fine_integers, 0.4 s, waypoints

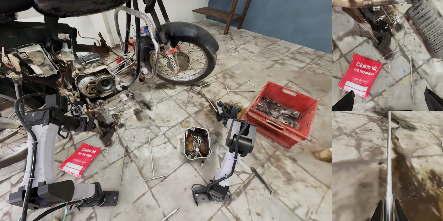R 532 -471 89, 86 10 -49, 25 -93 25, 14. L 278 351 306, 45 -2 -89, -1 -100 2, 92. Camera -117 -55 872, 65 -2 -76, -3 -100 0
53239,-47089,8909,25844,5365,15297,1377,27780,35145,30647,30375,-126,7235,9180

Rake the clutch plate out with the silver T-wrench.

58178,-51149,7809,23692,4647,13538,0,27788,35146,30657,30374,-131,7244,9180
